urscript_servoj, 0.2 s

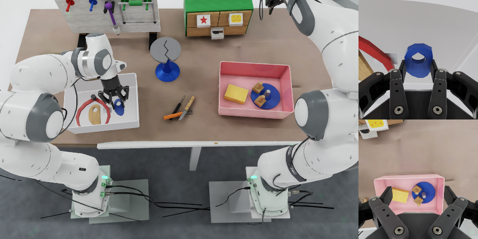R joints 1 -3 -1 -93 -1 92 8, 547 -395 356, 6 -2 -100, -11 -99 2, 88. L joints -11 -4 -7 -142 -13 112 -18, 324 279 24, -46 -10 -88, 19 -98 1, 44. Camera -192 -12 1110, 38 1 -92, 0 -100 -1
servoj([0.0204, -0.0580, -0.0149, -1.6257, -0.0254, 1.6099, 0.1402]) # right
rq_move(0) # right
servoj([-0.1968, -0.0733, -0.1187, -2.4722, -0.2262, 1.9535, -0.3119]) # left
rq_move(128) # left

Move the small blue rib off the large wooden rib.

servoj([-0.1988, -0.0433, -0.1217, -2.4478, -0.2278, 1.9532, -0.3306]) # left
rq_move(246) # left
